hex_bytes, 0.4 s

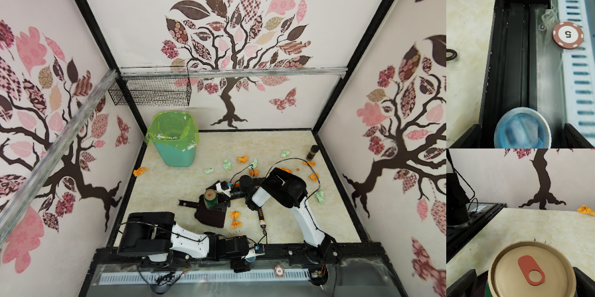R -73 798 350, -98 3 -20, -20 -1 98, 90. L 96 864 129, 65 76 3, 3 1 -100, 77. Camera 888, -1 77 63, 100 1 0

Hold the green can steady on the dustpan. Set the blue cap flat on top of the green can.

80A81B8058067F880163E7F97FF7FF7FE7F580393B
